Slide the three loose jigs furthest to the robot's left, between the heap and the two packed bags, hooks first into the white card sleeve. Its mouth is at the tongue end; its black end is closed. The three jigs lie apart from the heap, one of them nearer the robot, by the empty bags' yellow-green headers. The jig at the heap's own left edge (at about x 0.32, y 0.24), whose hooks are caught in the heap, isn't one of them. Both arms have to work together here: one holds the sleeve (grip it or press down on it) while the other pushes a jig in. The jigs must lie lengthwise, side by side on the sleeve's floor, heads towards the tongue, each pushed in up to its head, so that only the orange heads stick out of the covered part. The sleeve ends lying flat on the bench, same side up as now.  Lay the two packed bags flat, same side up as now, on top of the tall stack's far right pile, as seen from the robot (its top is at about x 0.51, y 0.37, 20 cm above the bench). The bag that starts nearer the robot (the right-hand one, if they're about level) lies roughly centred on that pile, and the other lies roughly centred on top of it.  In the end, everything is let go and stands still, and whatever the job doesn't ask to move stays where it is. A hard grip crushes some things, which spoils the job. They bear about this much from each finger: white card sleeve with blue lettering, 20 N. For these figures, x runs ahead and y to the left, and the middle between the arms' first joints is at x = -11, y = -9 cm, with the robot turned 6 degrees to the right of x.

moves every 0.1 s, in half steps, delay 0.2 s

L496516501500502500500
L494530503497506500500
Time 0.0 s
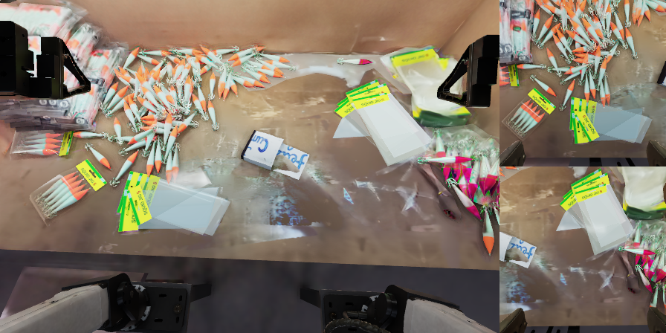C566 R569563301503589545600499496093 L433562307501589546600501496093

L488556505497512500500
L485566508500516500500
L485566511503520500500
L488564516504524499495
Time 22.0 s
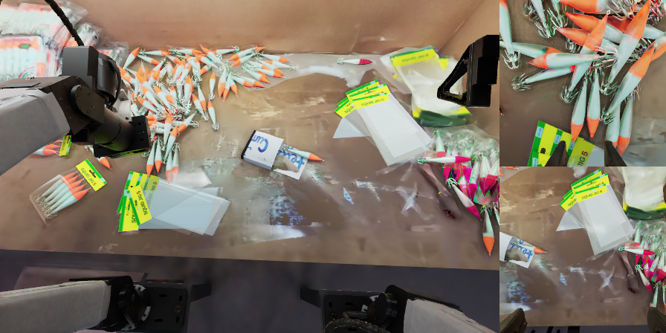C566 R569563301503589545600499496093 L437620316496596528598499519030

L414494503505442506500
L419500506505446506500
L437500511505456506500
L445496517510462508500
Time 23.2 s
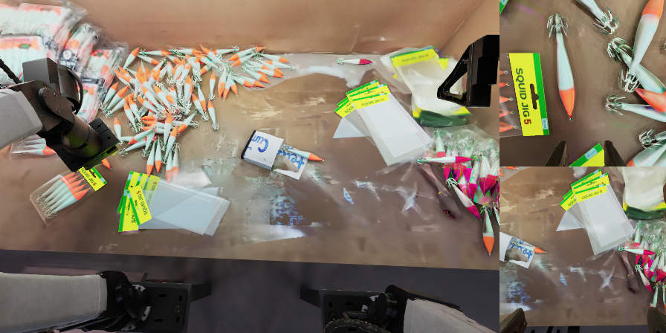C566 R569563301503589545600499496093 L414625313481596519574501568030

L470486517508484509500
L474482519508488509500
L478480517508490509500
L478480517508492509500
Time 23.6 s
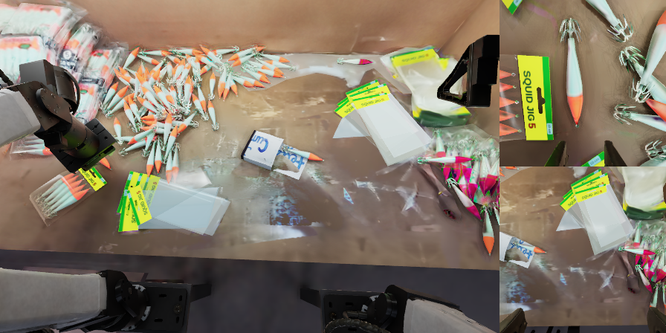C566 R569563301503589545600499496093 L412626313480596519570501571030

L479480516508492509500
L479480516507492510500
L482484513505494509500
L487488509505496506500
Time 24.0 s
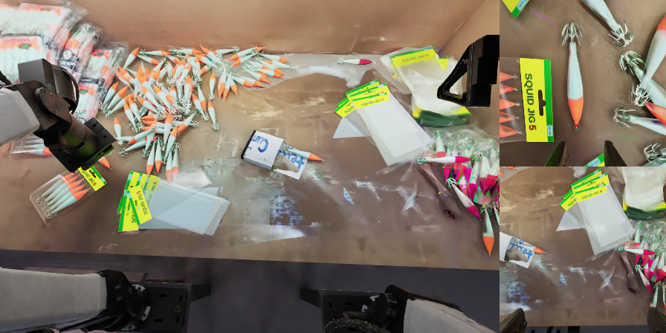C566 R569563301503589545600499496093 L411626314479596519569501572030

L494496503
hold
hold
hold
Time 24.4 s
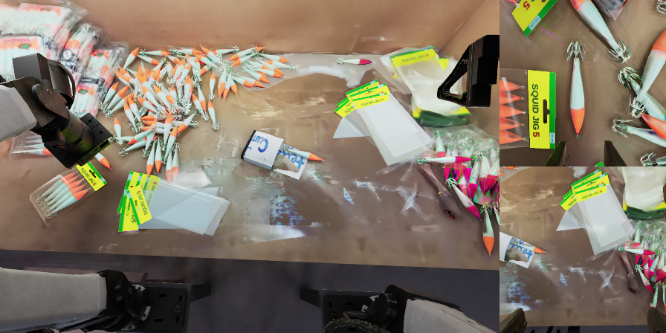C566 R569563301503589545600499496093 L409624316475595521567501574030

hold
L499510499
L493518498
L486536499499500499500
L485550498
L487556498
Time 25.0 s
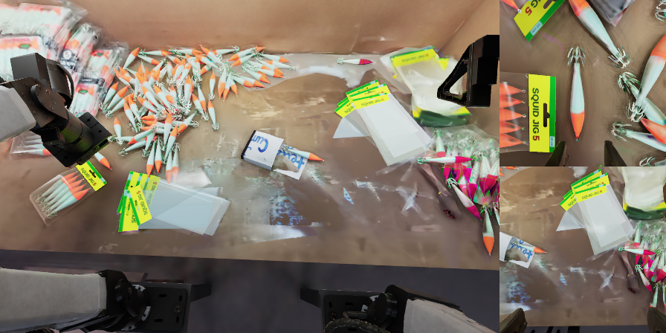C566 R569563301503589545600499496093 L408624317474594523566500575030

L494542500
L498532504
L500528506
L503534503
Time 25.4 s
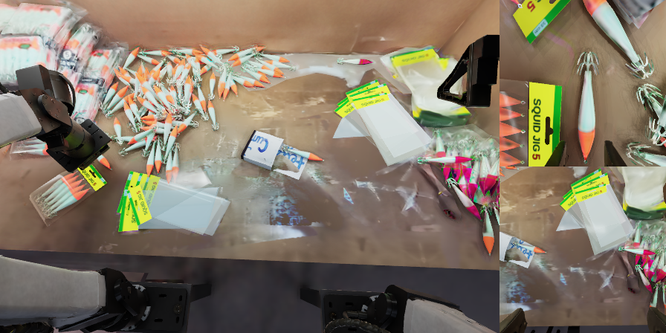C566 R569563301503589545600499496093 L405630316474594521565501576030

L503536497494504497500
L503536497494504497500
L503530497497504497500
L503528497497504497500
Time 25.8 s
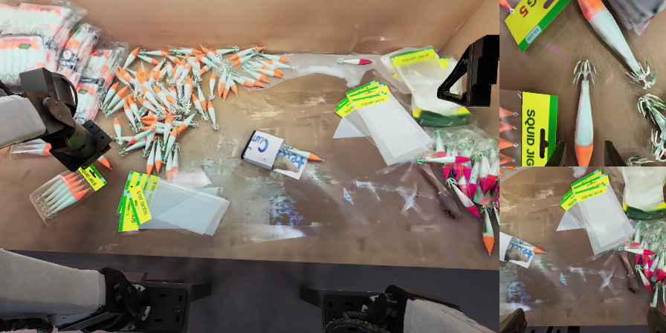C566 R569563301503589545600499496093 L404632318473594522565501576030

L504528496497504497500
L504524496494506497500
L507522493494506497500
L506518492494506497500
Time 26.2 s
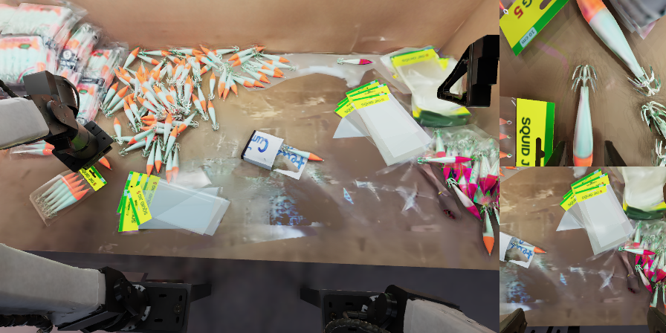C566 R569563301503589545600499496093 L403634319473594522565500576030

L507516493496506496500
L506516492494504497500
L508516490494504497500
L509516492496504496500
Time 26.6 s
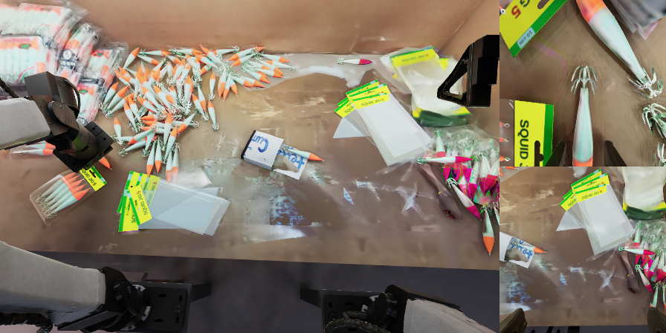C566 R569563301503589545600499496093 L403635319473594522565500576030

L507512493
L506506497
hold
hold
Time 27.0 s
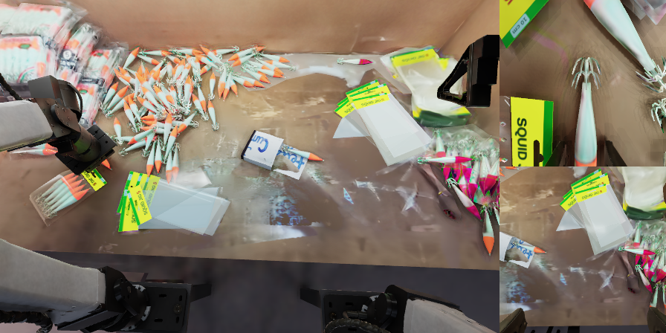C566 R569563301503589545600499496093 L404637317475595521566501575030

hold
hold
L500500500500500500495
L500498500500500500495
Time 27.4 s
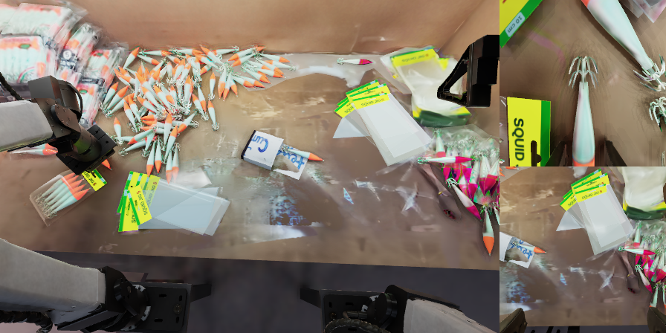C566 R569563301503589545600499496093 L404637318475595521566501575030

L500498500500500500492
L500498500500500500492
L500498500500500500492
L500498500500500500492
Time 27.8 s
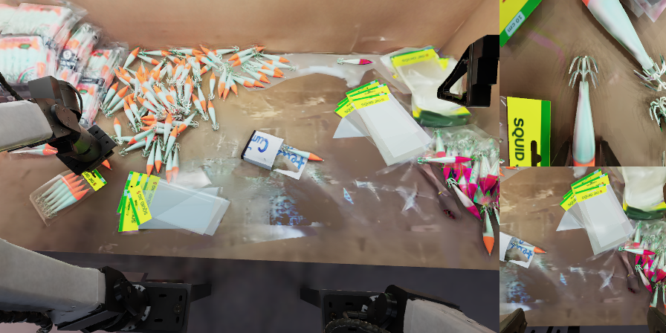C566 R569563301503589545600499496093 L404637318475595521566501575022

L500500500500500500492
L500500500500500500494
L500500500500500500494
L500500500500500500495
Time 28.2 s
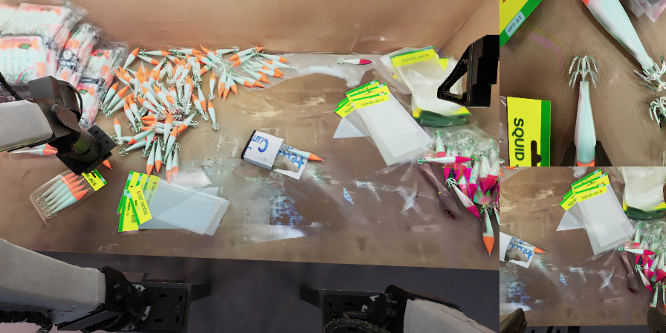C566 R569563301503589545600499496093 L404637318475595521566501575014

L500500500500500500506
hold
hold
hold
